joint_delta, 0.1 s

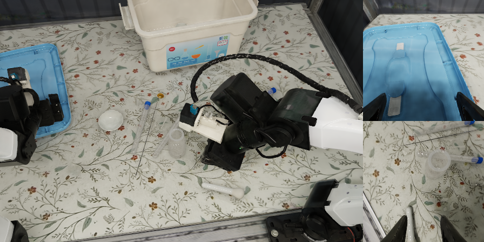R joints 46 62 40 -37 -6 -11, 167 -98 105, 25 44 -86, 86 -51 0, 40. L joints -2 99 26 46 -8 -1, 403 315 47, 87 11 -47, 10 -99 -6, 91. Camera -141 8 711, 54 -8 -84, -14 -99 0

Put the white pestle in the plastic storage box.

R526399401491492479501
